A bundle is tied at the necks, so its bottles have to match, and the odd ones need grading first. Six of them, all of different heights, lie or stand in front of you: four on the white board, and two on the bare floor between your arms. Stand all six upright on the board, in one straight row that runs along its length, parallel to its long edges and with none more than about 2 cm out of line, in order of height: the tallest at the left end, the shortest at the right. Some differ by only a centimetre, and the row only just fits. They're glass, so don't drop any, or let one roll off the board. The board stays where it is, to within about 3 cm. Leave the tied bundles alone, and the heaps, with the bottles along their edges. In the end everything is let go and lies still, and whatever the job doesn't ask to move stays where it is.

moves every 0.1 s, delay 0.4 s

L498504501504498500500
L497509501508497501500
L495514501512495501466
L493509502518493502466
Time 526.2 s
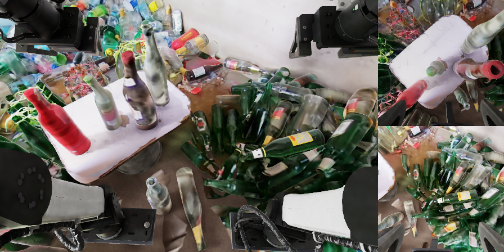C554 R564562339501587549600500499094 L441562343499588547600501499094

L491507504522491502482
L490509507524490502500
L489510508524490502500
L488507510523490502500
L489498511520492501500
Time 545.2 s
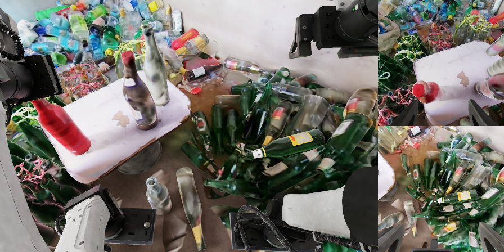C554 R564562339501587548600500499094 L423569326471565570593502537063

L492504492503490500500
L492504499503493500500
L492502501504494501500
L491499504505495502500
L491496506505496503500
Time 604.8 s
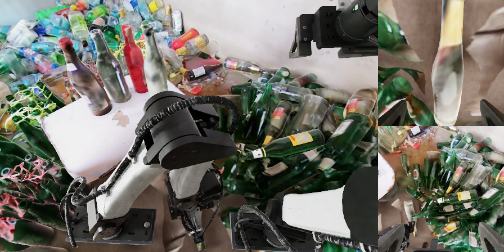C554 R564562339501587548600500499094 L503681295514598511405517475093

L488503499500499504500
L492502499
L495501499
L497500499
L497500499
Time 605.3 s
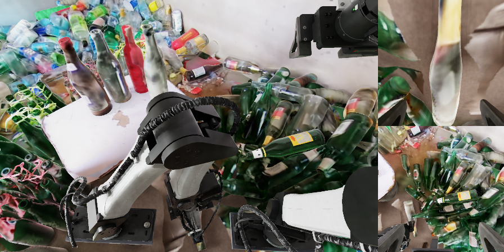C554 R564562339501587548600500499094 L502681296512598512404515475093

L498500499
L498500499
L498500499
L498500499
L498500499
L498500499
L498500499
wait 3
L501512500
L503524499
L506533501
L517531506502500496500
L526525510503500492500
L520518507502501494500
L510516504501501497500
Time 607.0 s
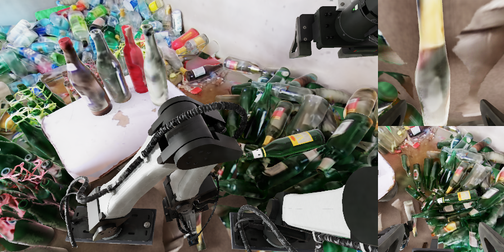C554 R564562339501587548600500499094 L497687294505599510404507474093

L505514502
L505515503
L505512503
L506510504
L507509504
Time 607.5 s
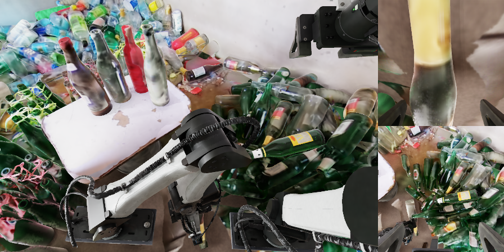C554 R564562339501587548600500499094 L502695296510599512404513474093

L507508504
L508508504
L508509504
L508507504
L508504504502501498500
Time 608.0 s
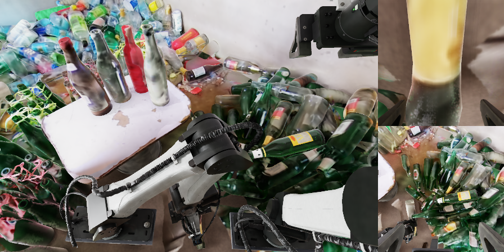C554 R564562339501587548600500499094 L501699296509599512404512474093

L508502504502501497500
L508502504501501497500
L508502503501501497500
L508502503
L508502504
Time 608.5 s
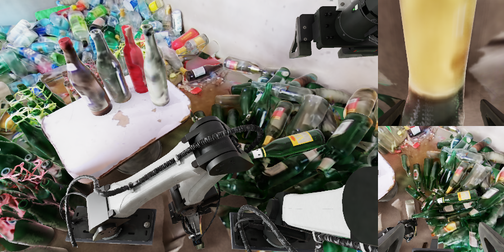C554 R564562339501587548600500499094 L501701296509599512404511474093

L507501503
L505500502
L503500501
hold
hold
hold
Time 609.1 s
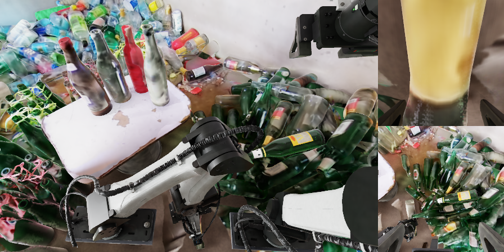C554 R564562339501587548600500499094 L502702297510599512404513474093

hold
L499500500500500501460
L499500500500500500460
L499500500500500501460
L498500499500500501460
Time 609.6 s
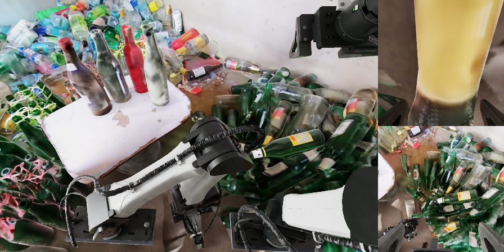C554 R564562339501587548600500499094 L503702297511599512404514475093

L498500499500500501460
L498500499499500501460
L499483501501500500490
L499467503502500499490
L496448503
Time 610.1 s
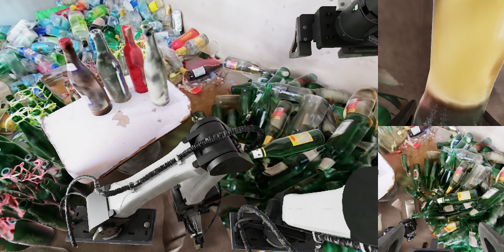C554 R564562339501587548600500499094 L504702297512598513404515475068

L499434505503500498490
L501438504500495496490
L497448499496490496490
L491467493490485498490
L487481487486480499490
L490490484484478498490
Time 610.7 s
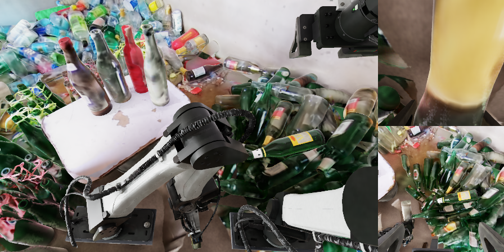C554 R564562339501587548600500499094 L502688297512598513404515475068

L495491484483476496490
L503489487484476494490
L507488489485475493490
L508488489485475493490
L508488489484475493490
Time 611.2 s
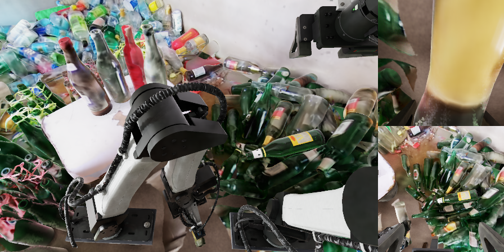C554 R564562339501587548600500499094 L499679295511599504411512456068

L509487490484474493490
L510486490483474493490
L510485490483475493490
L511484491482475493490
L511482492482475492490
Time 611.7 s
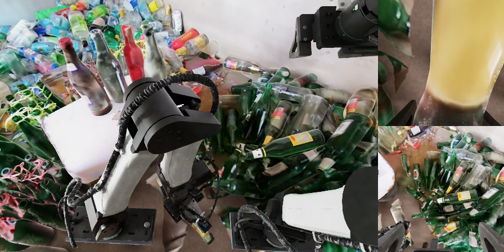C554 R564562339501587548600500499094 L498678293516598491428506431068

L512480493482475492490
L513478494482475491490
L514477495482475491490
L515475497482475490490
L515474499482475490490
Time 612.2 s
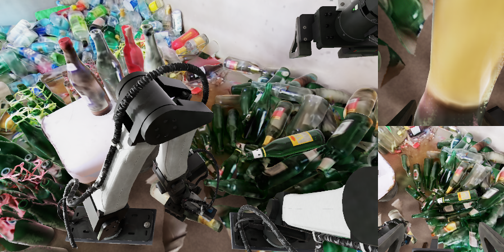C554 R564562339501587548600500499094 L499676292524595482452495413068

L516471502483475489490
L516470504483475488490
L515467506483475486490
L516465508484475485490
L516463511485476484490
